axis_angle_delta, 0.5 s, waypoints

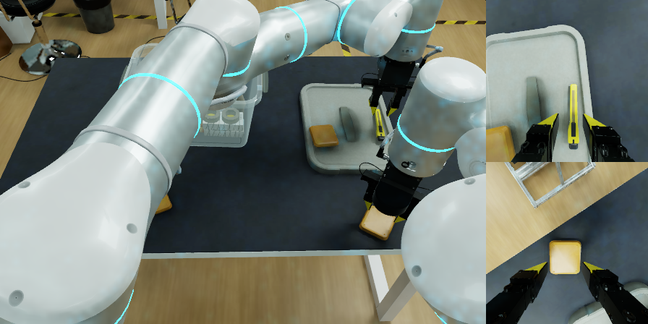R 539 -285 48, 0 0 -100, 55 83 0, 54. L 844 -350 62, 0 0 -100, -14 -99 0, 37. Camera 53 44 795, 65 -2 -76, -2 -100 1

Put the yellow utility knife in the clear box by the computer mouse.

right position: 0.0 0.0 0.0; rotation: 0.32 0.91 -0.27 0.1; gripper: 5.4
left position: -0.3 -0.4 -2.9; rotation: -0.01 0.52 0.85 0.2; gripper: 3.6
